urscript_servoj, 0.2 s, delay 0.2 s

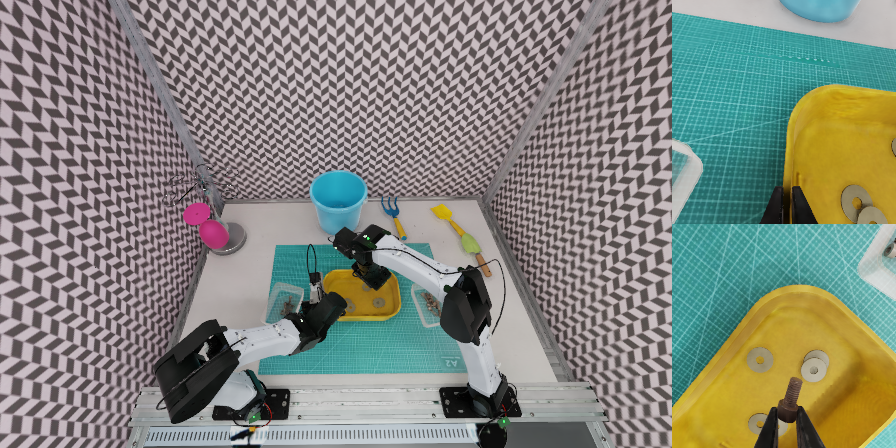R joints 46 122 111 -81 14 95, 311 -42 106, 14 -20 -97, -75 -66 3, 13. L joints -51 81 31 2 -36 -44, 279 117 63, 78 -5 -62, 5 -99 15, 7. Camera -87 66 882, 63 1 -78, -1 -100 -2
servoj([0.8006, 2.1355, 1.9432, -1.4152, 0.2517, 1.6610]) # right
rq_move(219) # right
servoj([-0.8886, 1.4154, 0.5360, 0.0393, -0.6293, -0.7653]) # left
rq_move(236) # left

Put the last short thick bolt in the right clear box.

servoj([0.7937, 2.1153, 1.9387, -1.4077, 0.2468, 1.6426]) # right
rq_move(230) # right
rq_move(249) # left
